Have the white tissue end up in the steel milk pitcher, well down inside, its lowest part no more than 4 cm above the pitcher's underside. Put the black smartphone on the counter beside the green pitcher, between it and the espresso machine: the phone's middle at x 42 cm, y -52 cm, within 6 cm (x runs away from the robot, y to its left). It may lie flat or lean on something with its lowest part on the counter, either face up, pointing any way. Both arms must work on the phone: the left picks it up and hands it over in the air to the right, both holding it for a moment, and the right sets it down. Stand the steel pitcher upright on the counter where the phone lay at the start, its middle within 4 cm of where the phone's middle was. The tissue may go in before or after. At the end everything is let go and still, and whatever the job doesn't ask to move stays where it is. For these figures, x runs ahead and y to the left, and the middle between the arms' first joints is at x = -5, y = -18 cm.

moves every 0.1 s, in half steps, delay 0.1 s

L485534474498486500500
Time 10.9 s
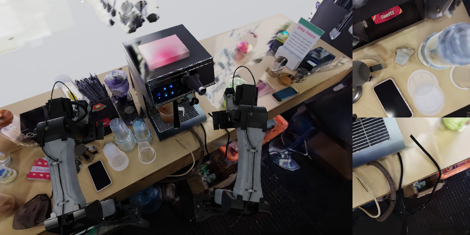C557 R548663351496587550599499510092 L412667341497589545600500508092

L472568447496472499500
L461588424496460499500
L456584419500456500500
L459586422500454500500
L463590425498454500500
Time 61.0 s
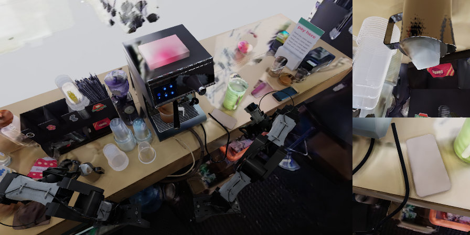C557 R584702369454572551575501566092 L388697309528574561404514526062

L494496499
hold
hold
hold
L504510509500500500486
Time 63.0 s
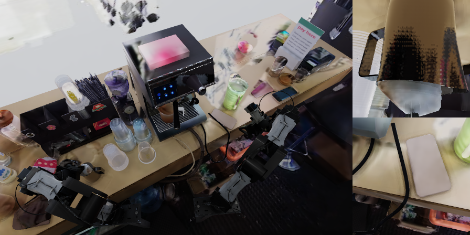C557 R584702369454572551575501566092 L389712318524576560404511525002

L522524505500500492500
L521526507502500492500
L521526507500500492500
L522526505500502490500
L522526505500502490500
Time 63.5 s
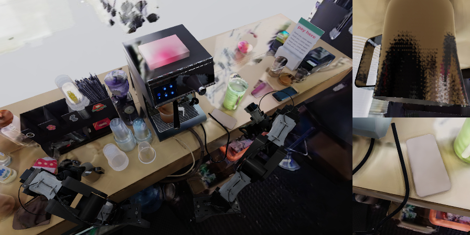C557 R584702369454572551575501566092 L389715318524576561404510525002

L522526505502502492500
L522520505501502494500
L522514505501502494500
L520512504501502494500
L520512504501502494500
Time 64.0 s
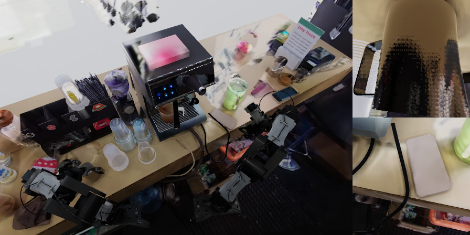C557 R584702369454572551575501566092 L390717318524576560404511525002

L520512504501502494500
L517508506501500494500
L509502506
L505500503
hold
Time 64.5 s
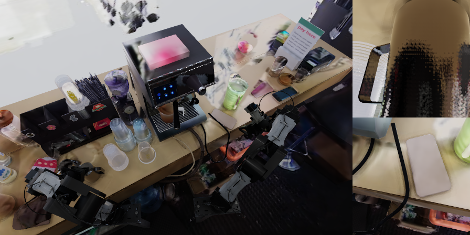C557 R584702369454572551575501566092 L392718319527575560404514525002

L502478500
L500456502
L495436497
L478422495504500509500
L469418481506500511500
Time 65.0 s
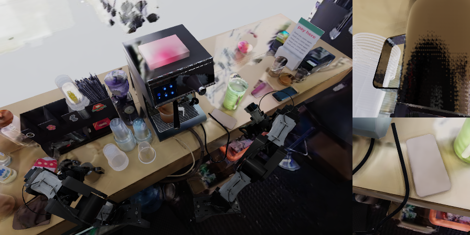C557 R584702369454572551575501566092 L394714318530575559405519525002

L460416465506502511500
L455416454507502516500
L451422451506506518500
L462450467505506515500
L471476482503508515500
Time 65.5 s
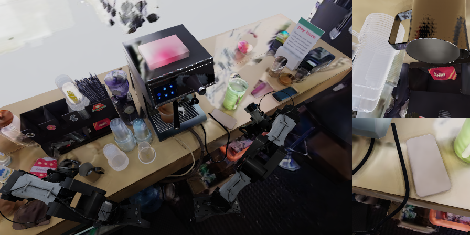C557 R584702369454572551575501566092 L390698311529573561404519523002

L484490490500506510500
L486492491498504508500
L486492491498502508500
L486492491499502506500
L490496492
